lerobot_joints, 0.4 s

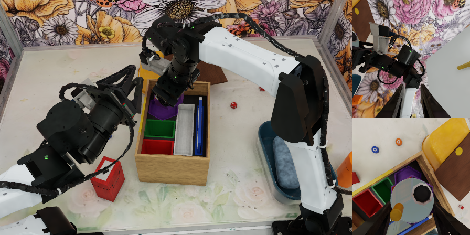R joints 44 119 115 -67 3 -9, 350 20 164, 26 18 -95, 78 -61 10, 76. L joints -52 42 29 22 -21 -105, 234 102 348, 85 -51 15, 4 34 94, 32. Camera -240 47 813, 61 -4 -79, -6 -100 0
{"right_j1.pos": 43.7, "right_j2.pos": 119.4, "right_j3.pos": 114.8, "right_j4.pos": -66.9, "right_j5.pos": 2.8, "right_j6.pos": -9.4, "right_grip.pos": 82, "left_j1.pos": -52.5, "left_j2.pos": 41.6, "left_j3.pos": 29.0, "left_j4.pos": 22.2, "left_j5.pos": -21.1, "left_j6.pos": -104.5, "left_grip.pos": 35}

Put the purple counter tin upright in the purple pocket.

{"right_j1.pos": 44.2, "right_j2.pos": 118.0, "right_j3.pos": 110.1, "right_j4.pos": -61.1, "right_j5.pos": 3.6, "right_j6.pos": -10.1, "right_grip.pos": 38, "left_j1.pos": -52.5, "left_j2.pos": 41.6, "left_j3.pos": 29.0, "left_j4.pos": 22.2, "left_j5.pos": -21.1, "left_j6.pos": -104.5, "left_grip.pos": 36}
